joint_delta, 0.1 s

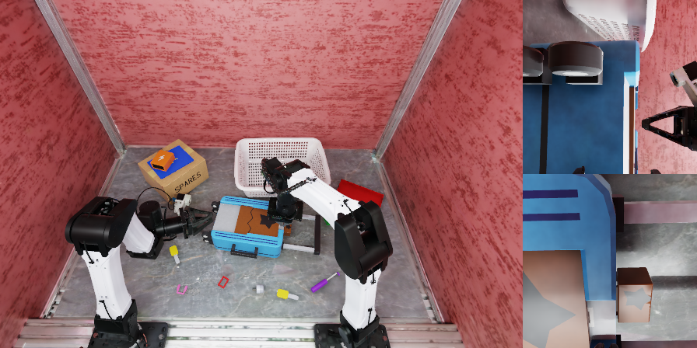R joints 31 109 90 -71 0 40, 307 -122 113, 0 0 -100, -16 -99 0, 0. L joints -4 117 30 71 63 -73, 341 125 80, 36 -92 -13, -1 -14 99, 33. Camera -135 -45 882, 64 -1 -77, 1 -100 1

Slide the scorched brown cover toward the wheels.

R498506463547493499500 L501502509496505504499
